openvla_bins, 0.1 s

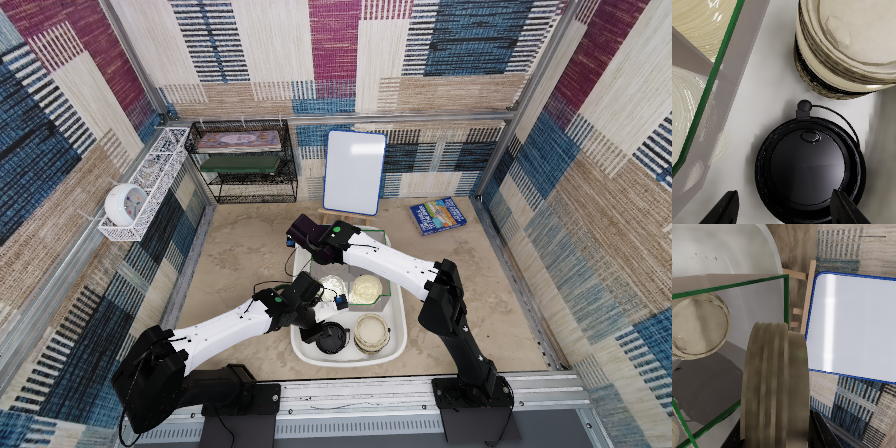R -13 43 850, 8 -13 99, 3 -99 -14, 29. L -32 287 815, 48 46 75, 28 72 -63, 58. Camera 891, -2 -64 -77

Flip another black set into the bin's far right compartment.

127 132 136 122 128 128 42 129 132 132 128 128 128 160
